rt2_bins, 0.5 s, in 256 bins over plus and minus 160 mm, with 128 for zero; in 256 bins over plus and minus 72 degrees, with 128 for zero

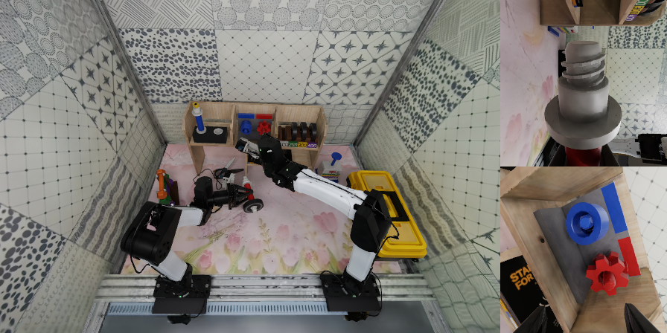R 458 15 306, 95 13 -28, 31 -38 87, 67. L 301 65 173, 23 -97 -10, 3 -10 99, 26. Camera -122 72 881, 62 -1 -78, 0 -100 1

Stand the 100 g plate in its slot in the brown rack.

0 54 119 114 133 174 171 150 128 128 127 128 128 128 255
